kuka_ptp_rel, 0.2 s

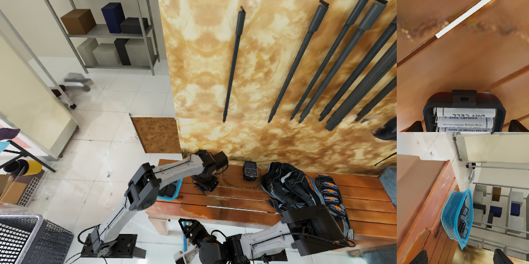R joints 100 72 12 33 43 -71, 63 -4 101, 56 76 -34, 20 28 94, 62. L joints -57 139 119 -69 -1 -20, 259 -89 31, 3 -1 -100, -61 -79 -2, 76. Camera -77 -63 846, 64 1 -77, 1 -100 0

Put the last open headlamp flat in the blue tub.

R: GRIP(62.4)
L: PTP_REL {A1 0.05, A2 0.19, A3 0.25, A4 -0.10, A5 -0.05, A6 -0.04}
L: GRIP(56.9)
